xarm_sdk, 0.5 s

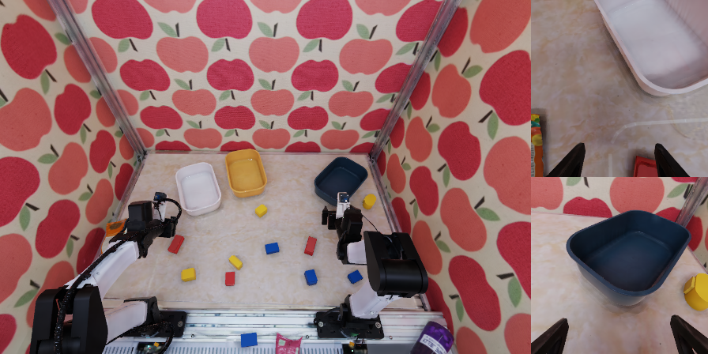R 385 -329 76, 91 -8 -40, -4 -99 11, 94. L 319 319 94, 68 -1 -73, -8 -100 -6, 64. Camera -115 -41 894, 63 0 -78, 0 -100 1
right.set_servo_cartesian([384.8, -328.6, 76.2, 164.9, -65.6, 11.4])
right.set_gripper_position(850)
left.set_servo_cartesian([318.5, 318.9, 94.1, -175.7, -42.7, -7.3])
left.set_gripper_position(580)

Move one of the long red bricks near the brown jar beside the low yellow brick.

left.set_servo_cartesian([261.2, 296.5, 84.5, -179.5, -30.4, -14.3])
left.set_gripper_position(576)
